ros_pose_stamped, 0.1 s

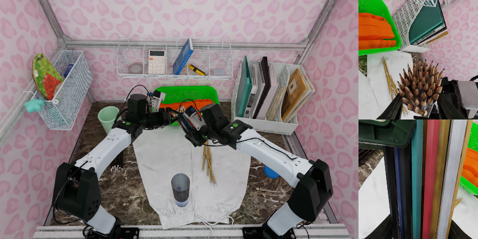R 351 -11 214, 51 49 -71, 70 -72 1, 61. L 393 50 269, 39 -86 -31, -39 -46 80, 48. Camera -128 40 876, 64 0 -77, 0 -100 -1
right_pose: {position: {x: 0.3509, y: -0.0112, z: 0.2143}, orientation: {x: -0.857, y: -0.349, z: -0.353, w: 0.140}}
right_gripper: {position: 0.0613}
left_pose: {position: {x: 0.3927, y: 0.0499, z: 0.2692}, orientation: {x: 0.808, y: -0.059, z: 0.282, w: 0.515}}
left_gripper: {position: 0.0478}

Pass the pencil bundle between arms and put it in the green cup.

right_pose: {position: {x: 0.3469, y: 0.0036, z: 0.2366}, orientation: {x: -0.830, y: -0.369, z: -0.383, w: 0.169}}
right_gripper: {position: 0.0934}
left_pose: {position: {x: 0.3858, y: 0.0426, z: 0.2601}, orientation: {x: 0.809, y: -0.065, z: 0.268, w: 0.519}}
left_gripper: {position: 0.0048}
